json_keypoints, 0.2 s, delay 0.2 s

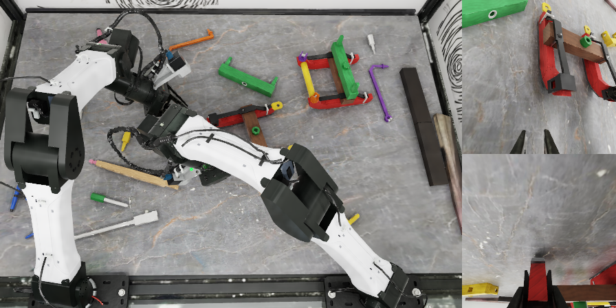R 275 -3 51, 14 -44 -89, 96 29 1, 23. L 417 101 57, -11 -80 -59, -85 -23 47, 15. Camera -7 5 853, 36 -2 -93, -1 -100 2
{"right": {"points": [258.4, 50.5, 157.6, 254.7, -9.1, 51.3, 295.9, 3.6, 51.5]}, "left": {"points": [429.5, 196.8, 128.0, 401.7, 96.6, 65.6, 431.5, 104.7, 49.1]}}

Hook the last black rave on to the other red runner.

{"right": {"points": [258.2, 50.6, 157.7, 248.1, -11.1, 51.4, 302.3, 5.5, 51.7]}, "left": {"points": [429.6, 196.8, 127.9, 401.8, 96.6, 65.5, 431.4, 104.6, 49.2]}}
